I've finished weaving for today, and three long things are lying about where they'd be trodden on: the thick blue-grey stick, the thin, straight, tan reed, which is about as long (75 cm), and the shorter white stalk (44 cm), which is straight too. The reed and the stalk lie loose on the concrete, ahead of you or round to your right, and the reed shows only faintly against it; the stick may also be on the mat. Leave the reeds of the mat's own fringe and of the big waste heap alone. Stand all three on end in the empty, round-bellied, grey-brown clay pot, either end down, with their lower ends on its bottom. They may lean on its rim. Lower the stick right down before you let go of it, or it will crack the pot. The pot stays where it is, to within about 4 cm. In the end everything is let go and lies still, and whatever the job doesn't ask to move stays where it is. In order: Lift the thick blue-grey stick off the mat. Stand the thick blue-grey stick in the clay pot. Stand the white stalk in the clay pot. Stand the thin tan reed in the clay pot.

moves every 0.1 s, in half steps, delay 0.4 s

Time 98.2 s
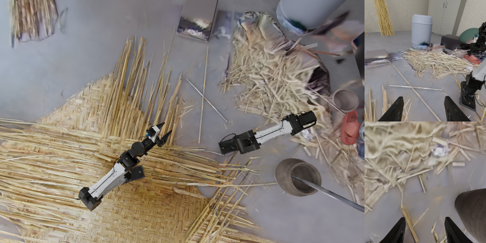C580 R655797299540592508552485416054 L479759290574509567567489427054

R452534563490480522500
R450534563490480522500
R447536564490480522500
R445534564490480522500
R441536565490480522500
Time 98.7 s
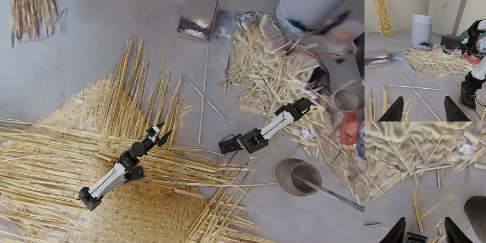C580 R645802314524597508570488429054 L479759290574509567567489427054

R437536564490480522500
R436536561490480522500
R432536560490480522500
R430536558488478522500
R429536555488478520500
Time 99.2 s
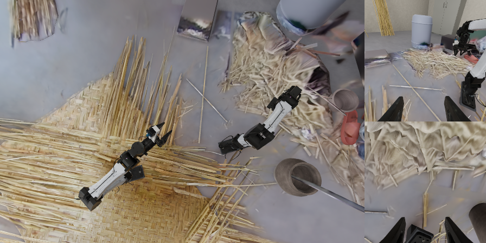C580 R634807327514599504582491444054 L479759290574509567567489427054

R425536554488478520500
R424536552488480520500
R424536550486480519500
R421536547487480517500
R420538542485478517500
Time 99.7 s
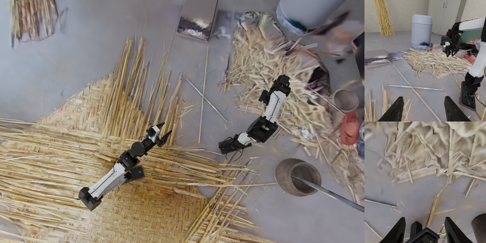C580 R623812338506600501591495459054 L479759290574509567567489427054

R419538540485480517500
R419538538486480515500
R418538536486478515500
R416538533486478513500
R414540533484478512500
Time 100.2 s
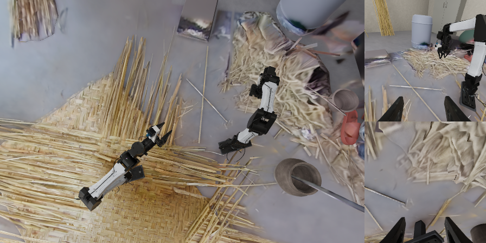C580 R609816349500600496597499476054 L479759290574509567567489427054

R415540531485478510500
R416542527485478510500
R415542522485478508500
R415542522485478508500
R416544520486478506500
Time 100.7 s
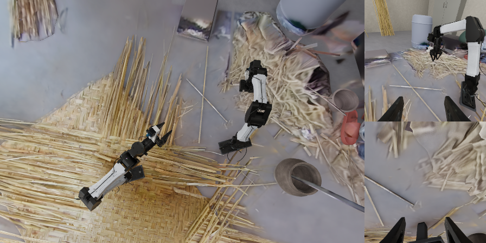C580 R594821359497600491600503494054 L479759290574509567567489427054

R416546519486478506500
R415546516488476505500
R417546515488476505500
R417548515491474504500
R417550515491474504500
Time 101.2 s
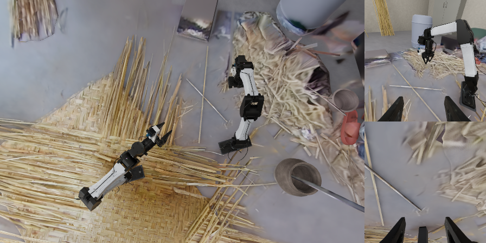C580 R578826367497599488599504511054 L479759290574509567567489427054

R422550512491476502500
R442544507491484502500
R453540504491486502500
R462538502493488502500
R462538502493488502500
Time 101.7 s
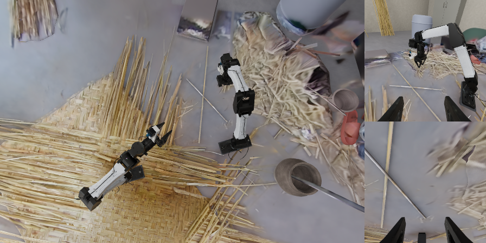C580 R562831372499599488596505528054 L479759290574509567567489427054

R464538496492488500500
R466536497492490500500
R472534496492492500500
R479534494492494500500
R481534493492494500500
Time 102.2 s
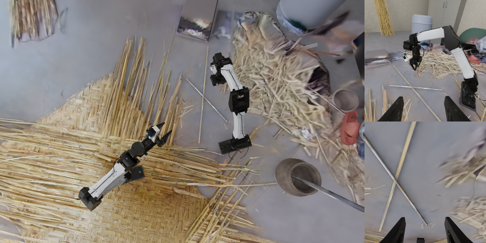C580 R555834375499599489593505536054 L479759290574509567567489427054

R479536492492492500500
R479534494492492500500
R483532493492494500500
R489530493492496500500
R494530490492498500500
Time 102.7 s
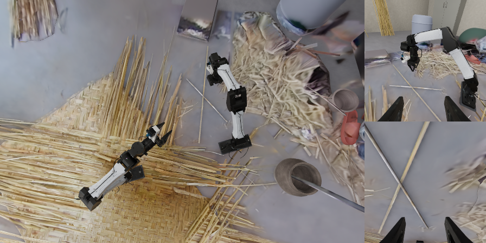C580 R551835376499599490592505539054 L479759290574509567567489427054

R494530490492498500500
R494530490492498500500
R495530488490498499500
R495526488492500500500
R494518490494500500500
R495504495
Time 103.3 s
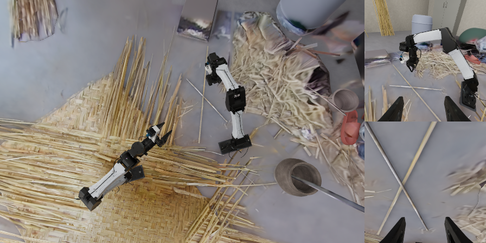C580 R550836377499600490591505541054 L479759290574509567567489427054

R497502495
R499500496
hold
hold
hold
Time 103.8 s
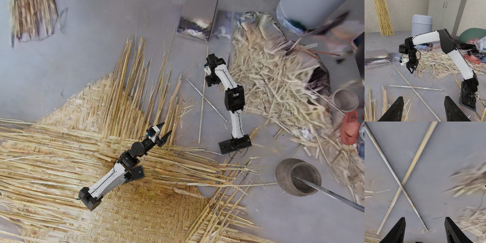C580 R549839376500599487591506542054 L479759290574509567567489427054

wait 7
R474512505504492499500
R447524512508484500500
R438530516510480501500
R427538524512478501500
R428536536516476502500
R428530543520476503500
R426534542520476503500
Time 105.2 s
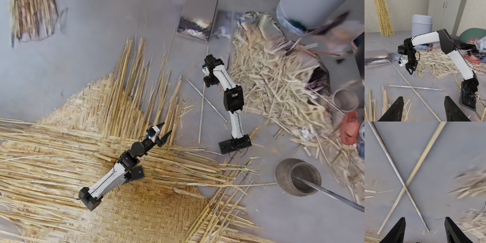C580 R543842374500599486588506547054 L479759290574509567567489427054

R425540540520474503500
R429542539520476503500
R447554535518480503500
R462558533516486502500
R474558534516490502500
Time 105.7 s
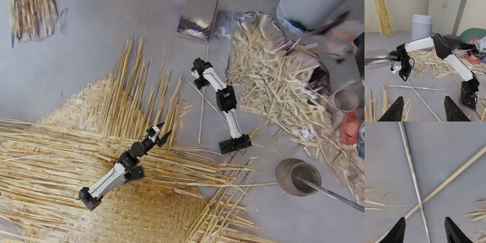C580 R528850376499600491581506559054 L479759290574509567567489427054

R485542533514492502500
R489536526513494499500
R494534521509494498500
R496538515507496498500
R499540512507496498500
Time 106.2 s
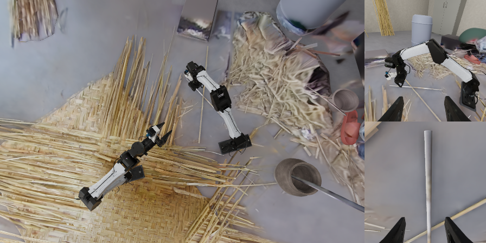C580 R521861379498600496575504566054 L479759290574509567567489427054

R498532514507496498500
R498528514507496498500
R498526516507496498500
R498526514507496498500
R498524514507496498500
